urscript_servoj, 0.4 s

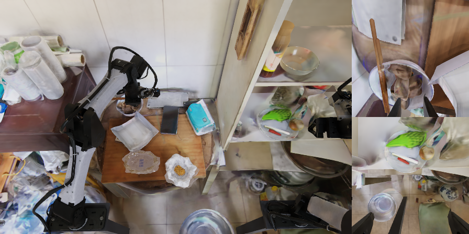R joints -26 66 69 -68 -11 -22, 244 -480 223, 47 -1 -88, -2 -100 0, 92. L joints -23 141 137 -80 -7 61, 470 221 102, 17 6 -98, -98 -10 -17, 26. Camera -103 29 842, 55 1 -84, -1 -100 -2
servoj([-0.4503, 1.1455, 1.1964, -1.1820, -0.1917, -0.3765]) # right
rq_move(0) # right
servoj([-0.4066, 2.4532, 2.3964, -1.3945, -0.1149, 1.0692]) # left
rq_move(184) # left

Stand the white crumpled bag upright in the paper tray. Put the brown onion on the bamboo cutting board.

servoj([-0.5041, 1.1462, 1.0055, -0.9899, -0.2362, -0.4439]) # right
servoj([-0.5104, 2.3045, 2.2227, -1.4236, -0.0293, 0.8211]) # left
rq_move(181) # left
